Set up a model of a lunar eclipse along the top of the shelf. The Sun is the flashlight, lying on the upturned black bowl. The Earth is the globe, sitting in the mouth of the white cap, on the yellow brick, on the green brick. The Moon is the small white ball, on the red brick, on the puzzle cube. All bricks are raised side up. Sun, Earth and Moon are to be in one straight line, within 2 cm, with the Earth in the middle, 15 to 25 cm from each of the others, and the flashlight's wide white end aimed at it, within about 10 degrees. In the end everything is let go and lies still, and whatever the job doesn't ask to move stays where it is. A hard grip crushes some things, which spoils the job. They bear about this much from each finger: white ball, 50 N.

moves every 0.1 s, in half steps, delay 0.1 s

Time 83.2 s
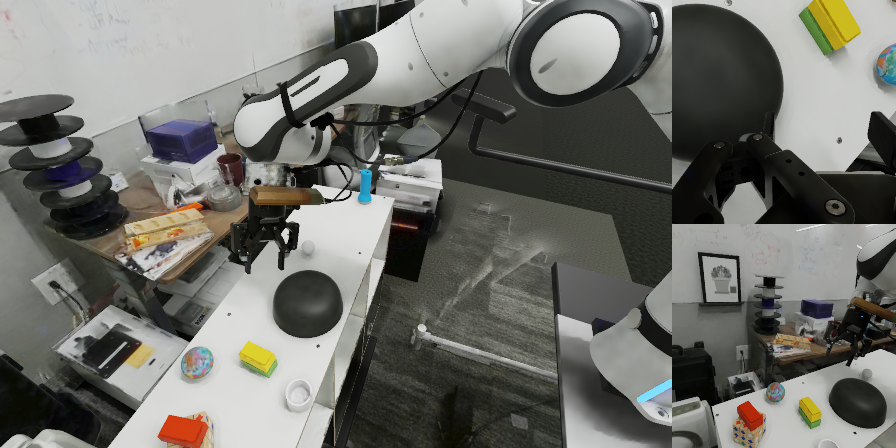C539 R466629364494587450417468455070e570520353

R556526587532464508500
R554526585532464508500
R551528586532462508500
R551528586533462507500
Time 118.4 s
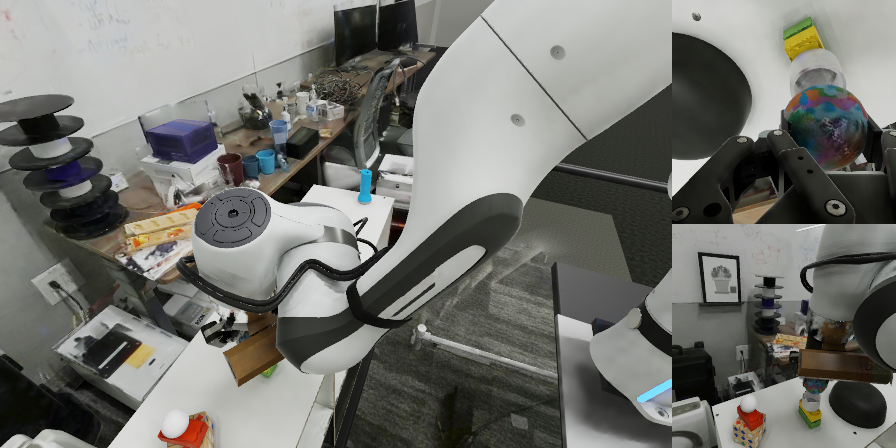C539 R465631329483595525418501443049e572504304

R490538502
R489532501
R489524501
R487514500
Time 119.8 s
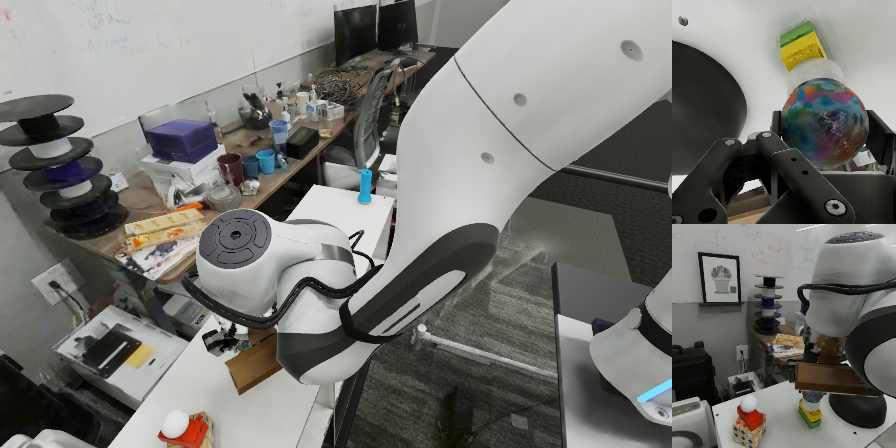C539 R464637329482595526418500443068e570507304

R517456488500500500518
R528430484500500500508
R538408482
R557408505501508496493
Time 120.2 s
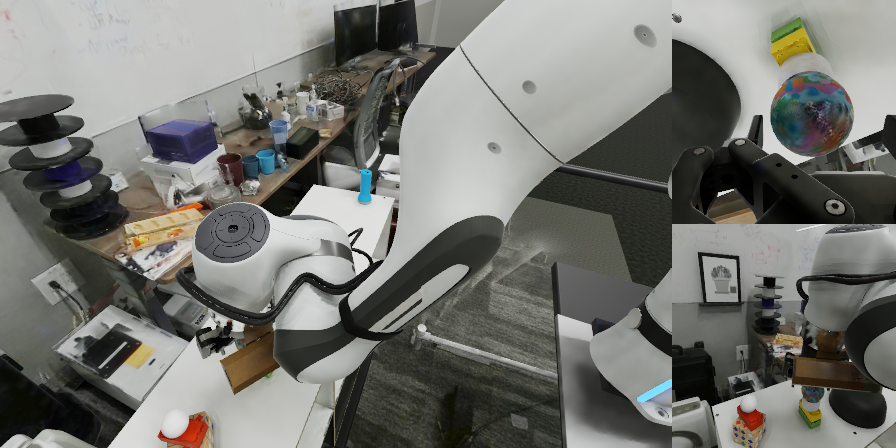C539 R462633328481595525418498443086e571505304

R571414530502516494493
R577436560503522493495
R578456579502526491500
R576472587503526493500
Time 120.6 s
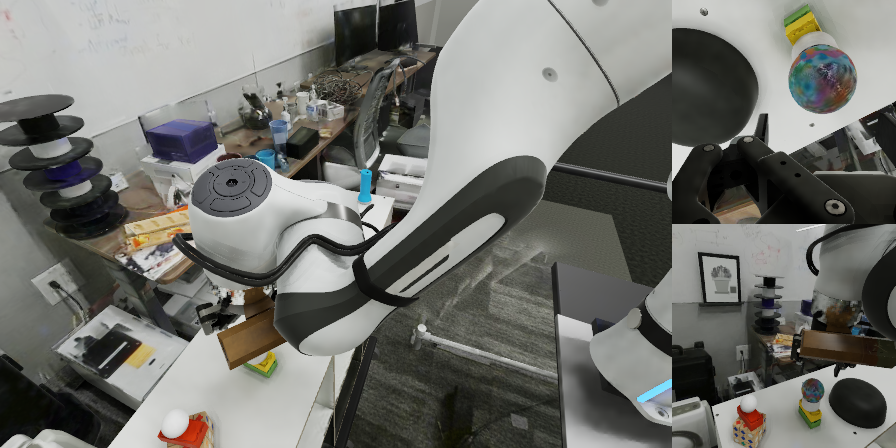C539 R467621333484595526413499451079e576498306

R571480586503526493500
R569486587503524493500
R567486585503524493500
R566486584502522494500
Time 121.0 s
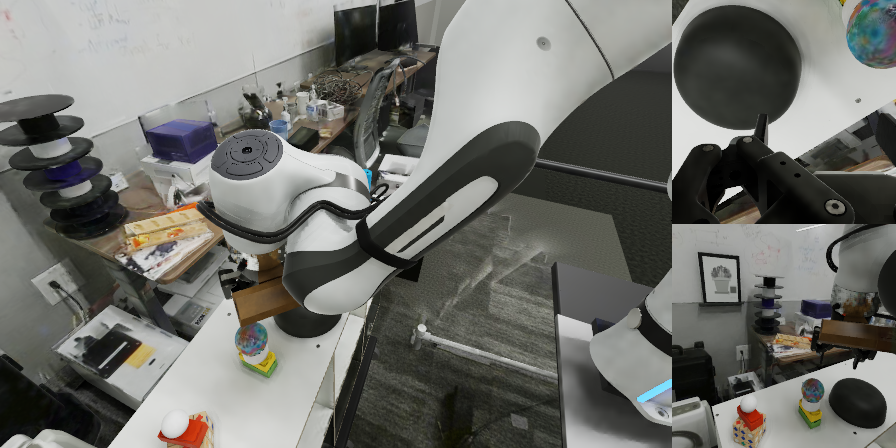C539 R473620347490595529407501462079e578496308

R566486584502522494500
R565486581502522494500
R565488581502522494500
R564488580501522496500
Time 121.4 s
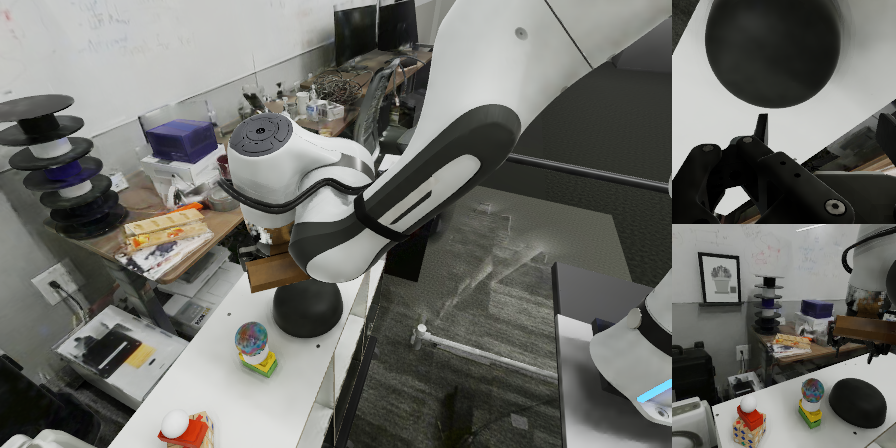C539 R479620361494595532404503473079e578496312

R564488580501522496500
R564490580501522496500
R563490577501522496500
R562490576501522496500
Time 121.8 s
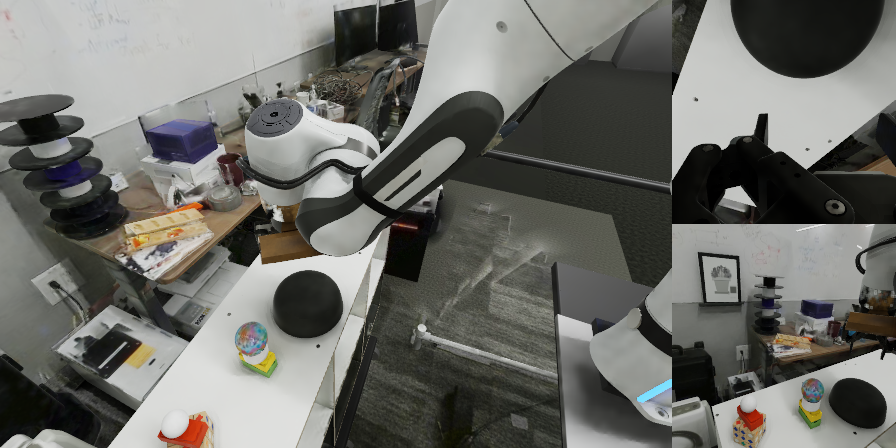C539 R484619375498594534401504483079e578496315

R560492575499522494500
R559494576501522496500
R555494578501524496500
R554496580501524496500
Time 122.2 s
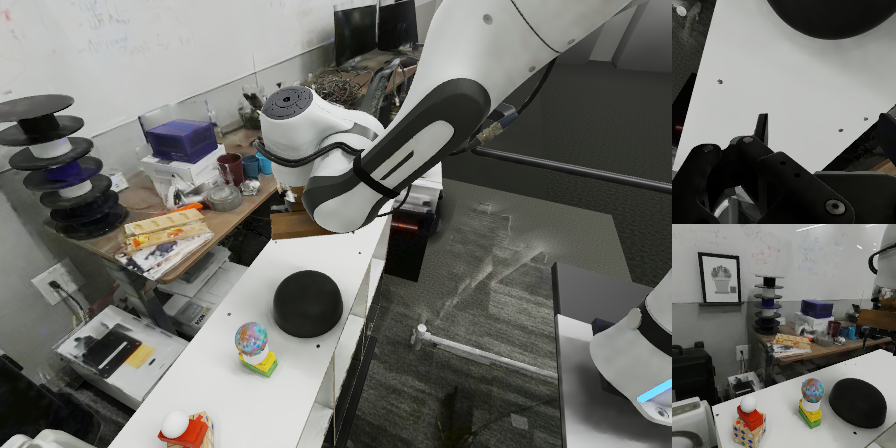C539 R491619388503594534400505494079e578496319

R551498580504522495500
R546498583504522495500
R543498584507522495500
R541498585507522495500
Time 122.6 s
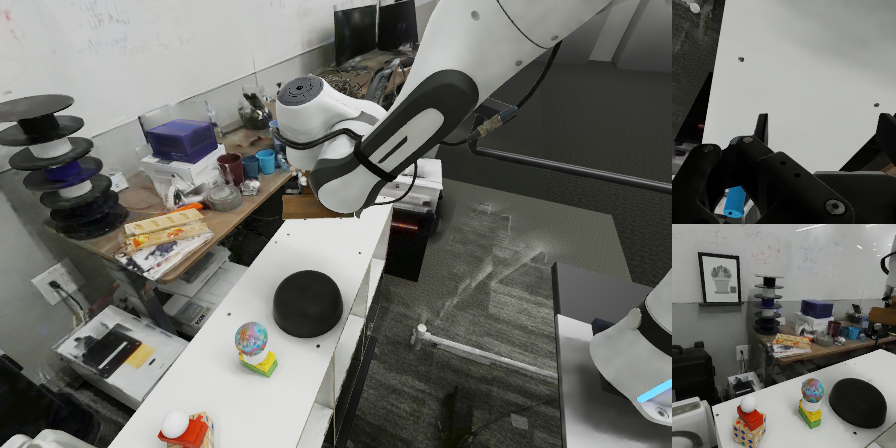C539 R497619399506593535400505504079e578496322

R540498587507522495500
R540498587507522495500
R539498588507524495500
R539498588507524495500
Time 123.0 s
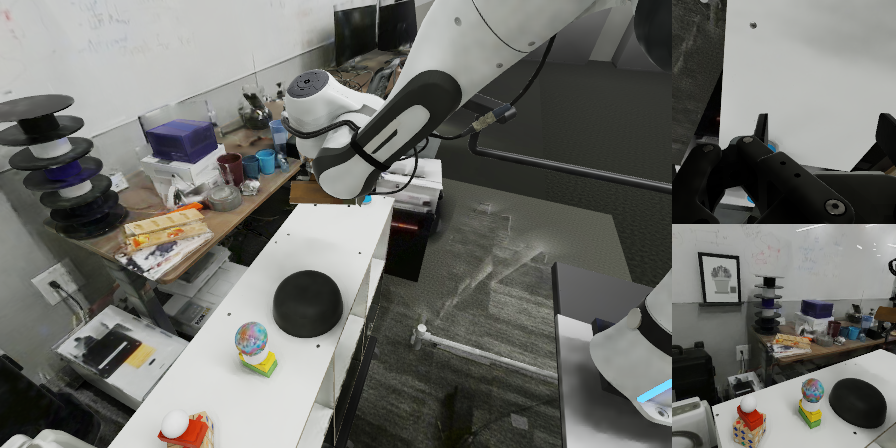C539 R503619414511592537401506516079e575499326

R537496587508522496500
R536496589508522496500
R537496587508522496500
R539496588507522495500
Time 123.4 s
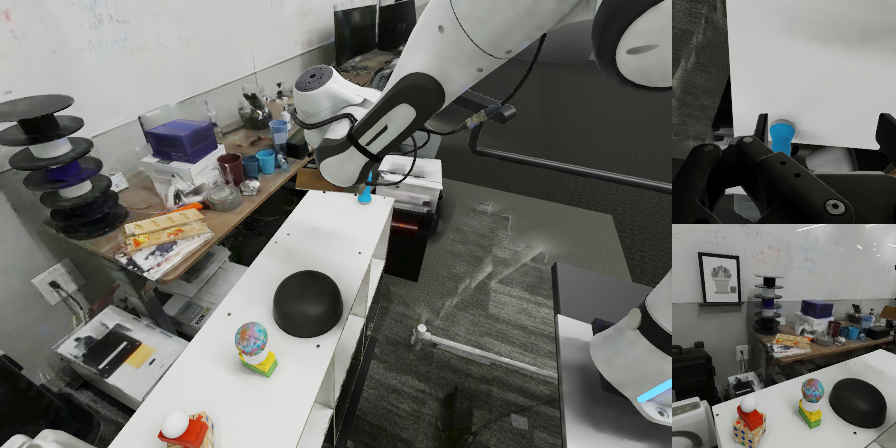C539 R508619427515591539404505526079e573502330

R538496590507522495500
R538498590508524496500
R536502589508524496500
R536508589509524495500
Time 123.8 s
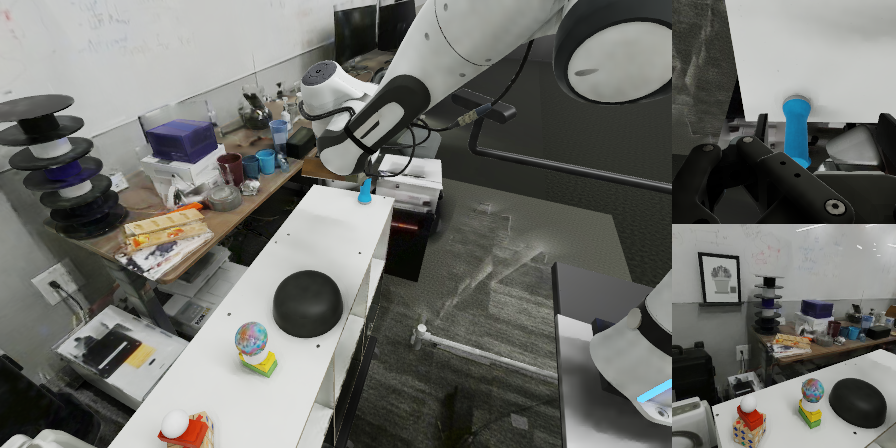C539 R513619439519590539407504535079e571506335

R535512587509524495500
R533516589511524496500
R532520585511524496500
R524514563508518496500
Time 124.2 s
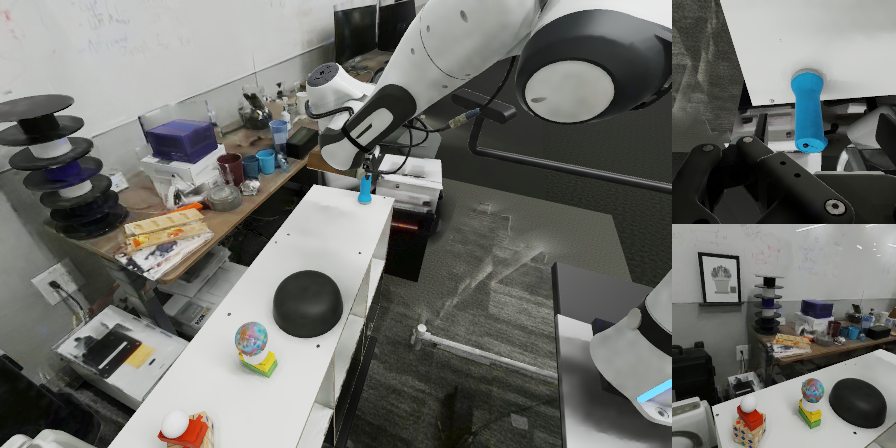C539 R519622453524588540412503547079e568513341

R520514555508516496500
R516512547508514496500
R516508544507514495500
R516506541507512495500
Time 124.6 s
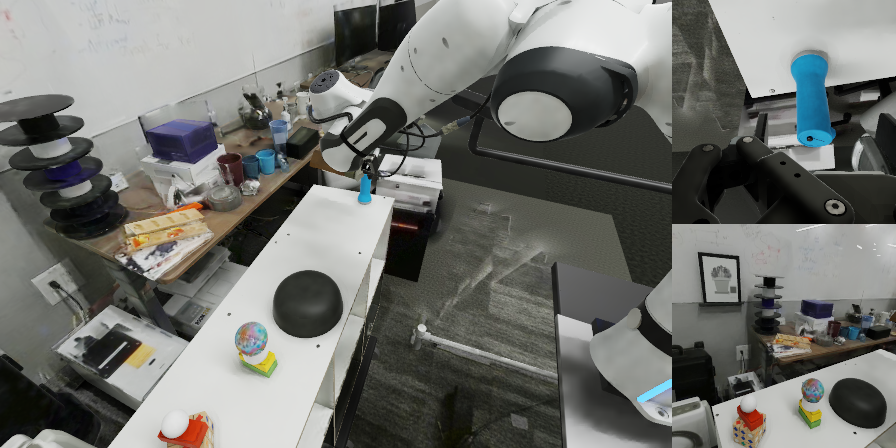C539 R521626460527587541415501553079e567519345

R514504537505512497500
R512502530505510497500
R511500524505508497500
R511498522505508497500
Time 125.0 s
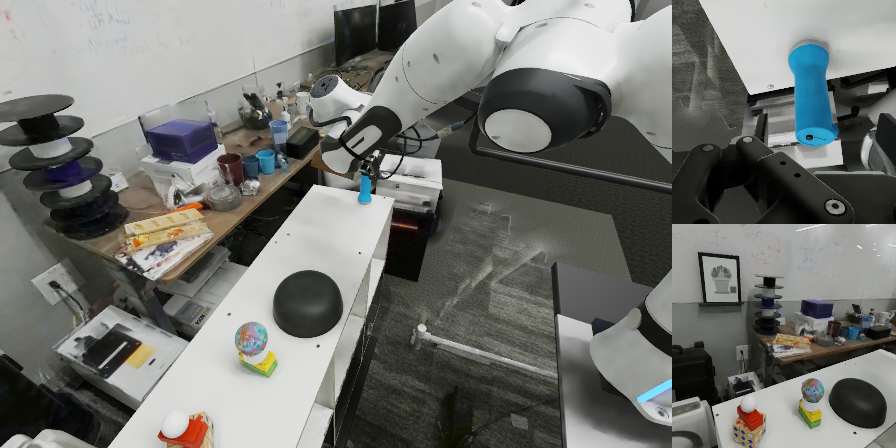C539 R523629464529586541418500557079e566523348

R511496522505508497500
R511496522504508495500
R510494519504508495500
R509492515503506497500
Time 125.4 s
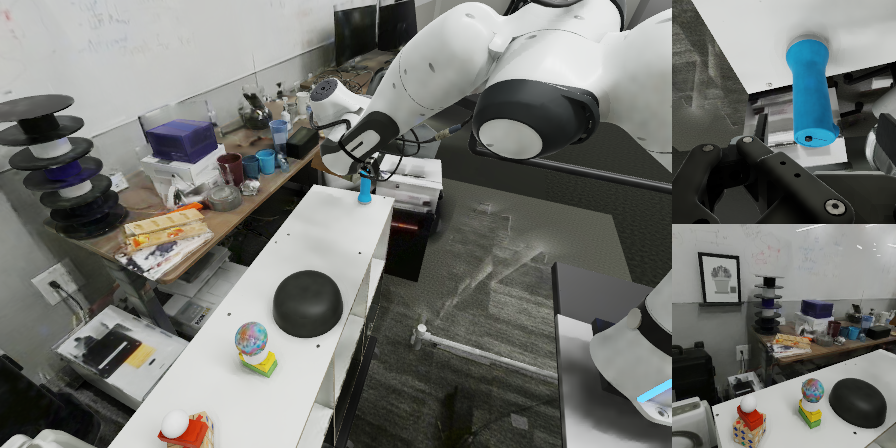C539 R523630466530586542419500559079e565525349

R507488511
R506486508
R506486505
R507486503
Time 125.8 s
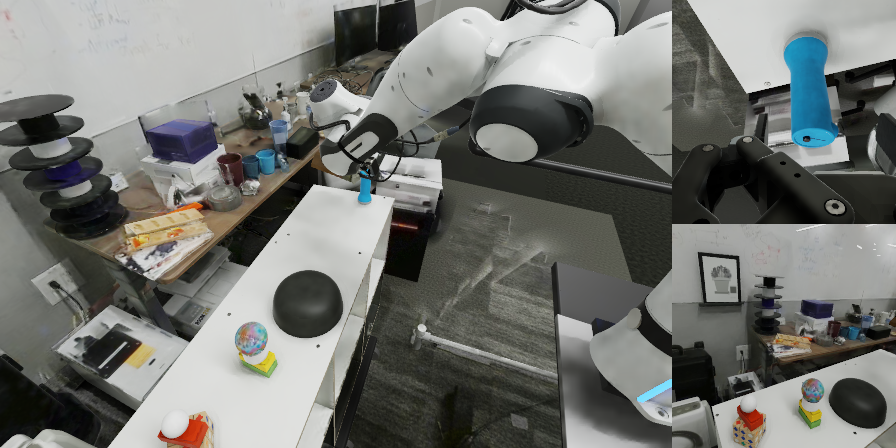C539 R524631467531585542420499560079e565527350

R506488502
R504492501
R503496500
hold
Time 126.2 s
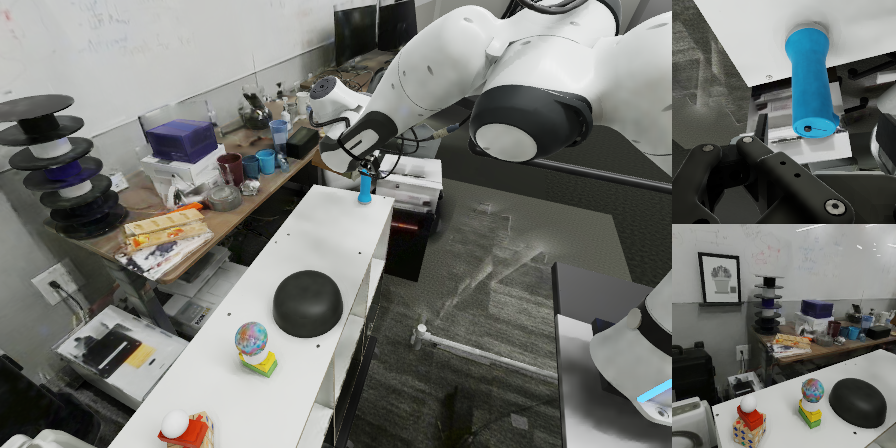C539 R524629468532585542420500561079e565527350

hold
hold
hold
hold
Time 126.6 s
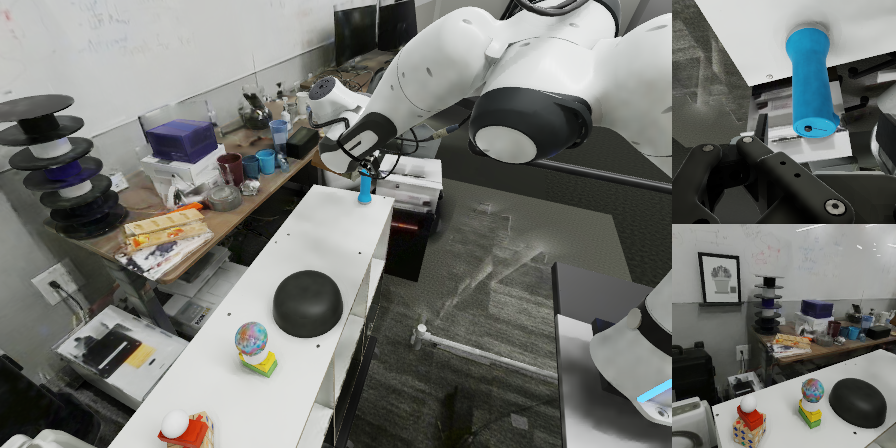C539 R524629468532585542420500561079e565527350

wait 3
R505520504
R510538510
R515556517
R515568525
R510566529
R503562531
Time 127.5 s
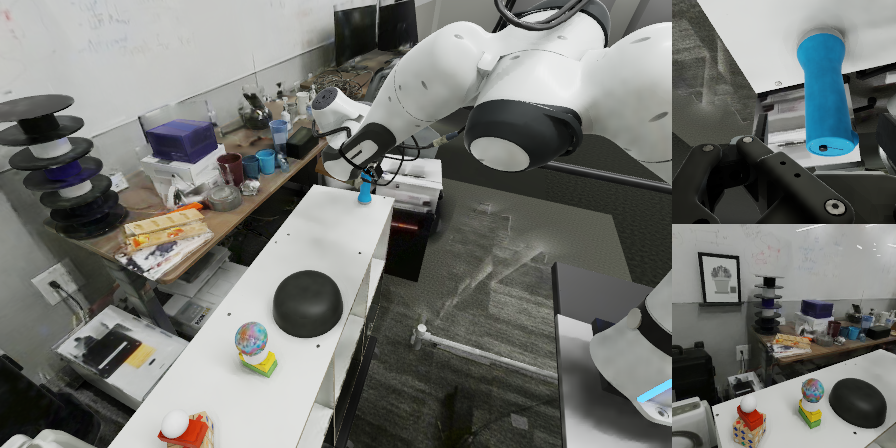C539 R528636469535584541421502562079e564530351

R497548526501496506500
R491538524501496506500
R486524517501496506500
R484514513499498507500
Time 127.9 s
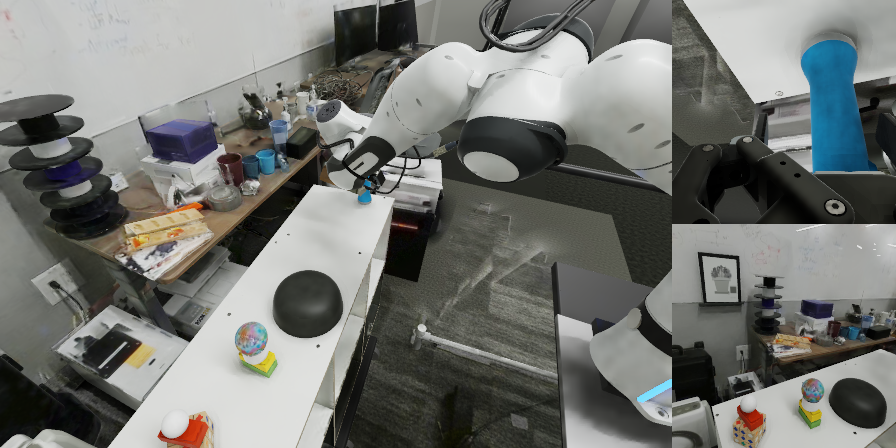C539 R530643471535584542421503561079e564535353

R484510510499498507500
R485508509499498507500
R487508507499498507479
R488508506499498507479
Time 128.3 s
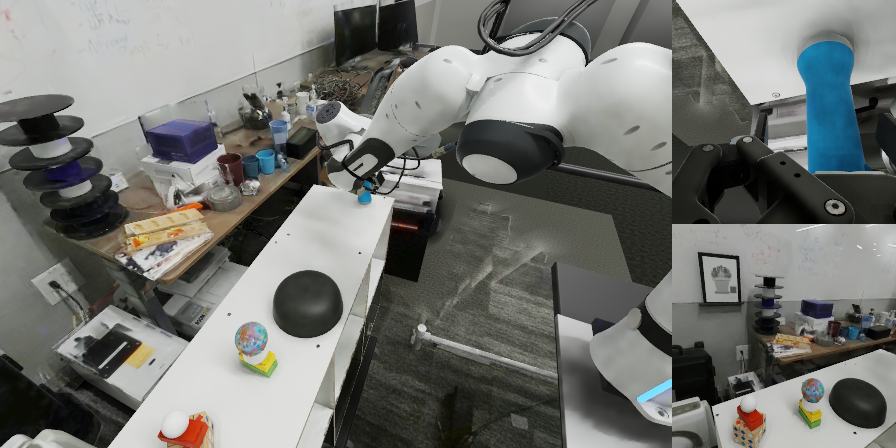C539 R530643472535584542421502561078e564536354

R491508505501498506467
R495504506500498503477
R497502503500498500480
R499500502500498500490
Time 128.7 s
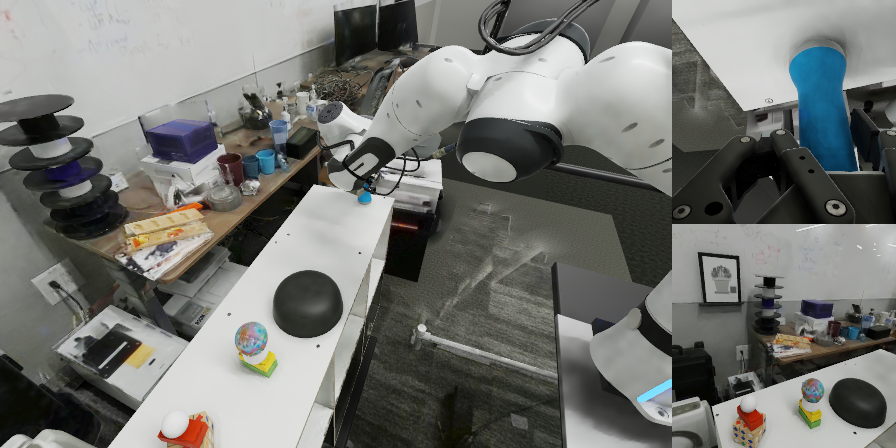C539 R528644473532585542421500561044e565536355

R500498500500498500478
R500498500501498498485
R501498498500500497486
R503498500500500497487
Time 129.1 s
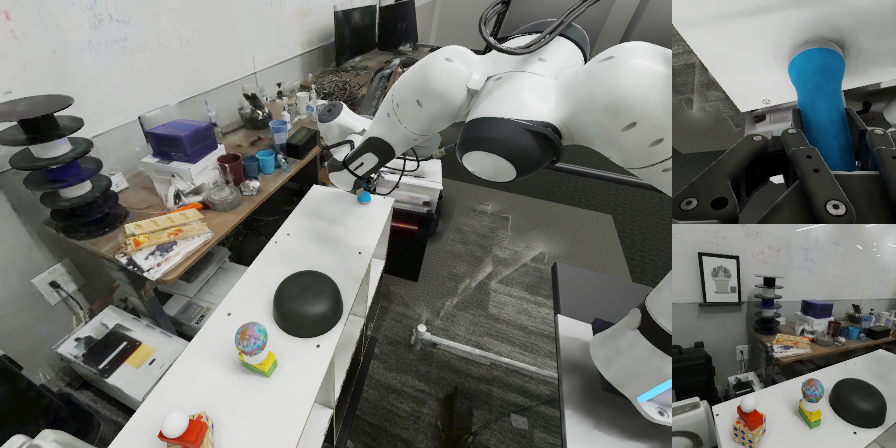C539 R528644473532585542421499561034e565536355

R501476496498500499487
R499452492497500500487
R492442465488498506490
R485438439478498511490
R482448411467498515490
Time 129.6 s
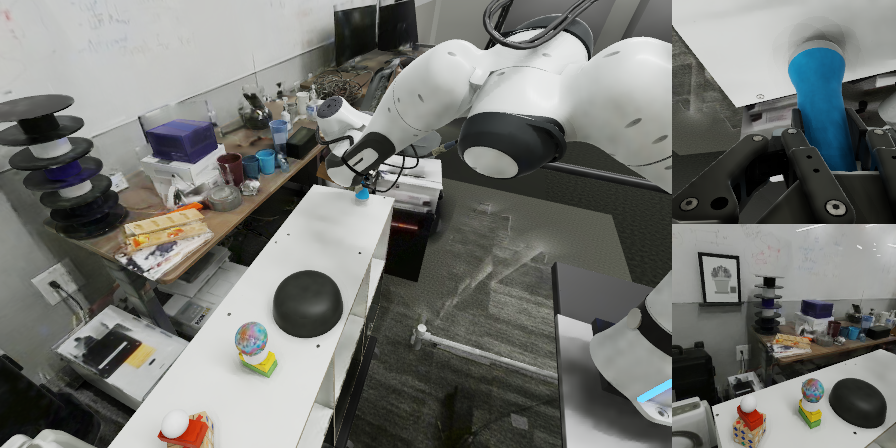C539 R526640473530586542420498560034e565534355

R483460391462498518490
R482468382458498520490
R485472379457498522490
R486474378455498523490
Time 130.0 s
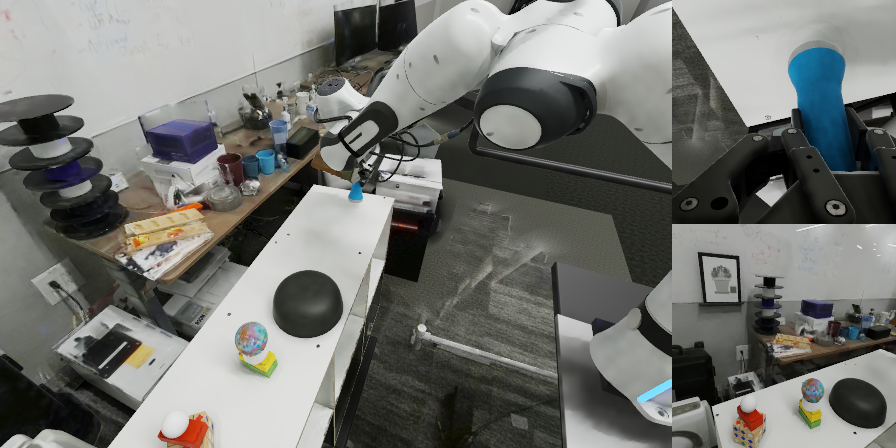C539 R520635460520594528420500559034e569523354

R485474379455498523490
R486472381457498524490
R486472381458498523490
R486472381458498523490
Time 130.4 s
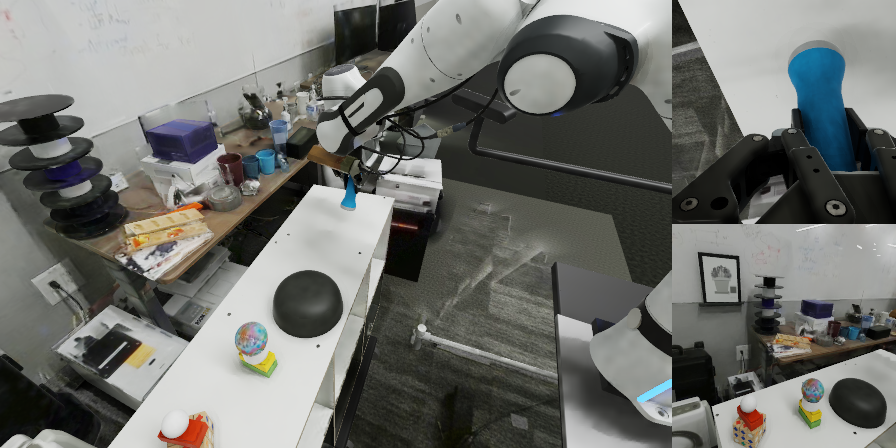C539 R515632446509599511419501559034e573515354

R485474379458498523490
R485476379458496523490
R485476379458496523490
R485480382458496523490
